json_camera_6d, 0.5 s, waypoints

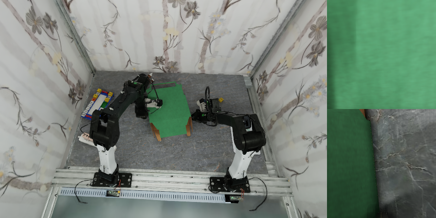R 171 53 1080, -66 8 74, 72 33 61, 0. L -111 14 999, 13 47 87, 6 87 -48, 81. Camera 974, 0 -50 -86
{"right": {"position": [0.171, 0.053, 1.080], "rotation": [0.195, -0.942, 0.272, 0.721, 0.326, 0.611], "gripper": 0.000}, "left": {"position": [-0.111, 0.014, 0.999], "rotation": [0.989, -0.116, -0.089, 0.059, 0.875, -0.481], "gripper": 0.081}}

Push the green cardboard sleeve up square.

{"right": {"position": [0.167, 0.058, 1.075], "rotation": [0.247, -0.937, 0.248, 0.730, 0.348, 0.589], "gripper": 0.000}, "left": {"position": [-0.105, 0.009, 1.002], "rotation": [0.982, -0.083, -0.172, -0.016, 0.862, -0.507], "gripper": 0.081}}
